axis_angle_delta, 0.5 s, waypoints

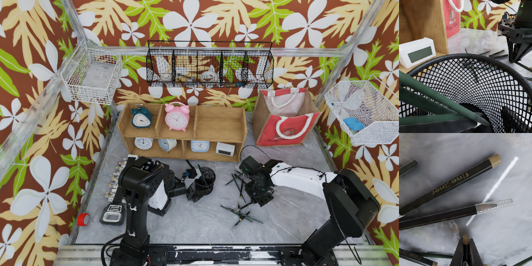R 211 -146 18, -2 -1 -100, -87 -50 2, 6. L 282 66 46, 34 -92 -19, -94 -35 1, 83. Camera -124 97 872, 64 -1 -77, 0 -100 1

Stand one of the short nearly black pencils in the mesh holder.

right position: 0.0 0.0 6.2; rotation: 0.60 -0.80 -0.01 0.6; gripper: 0.0
left position: 0.0 0.0 0.0; gripper: 7.8
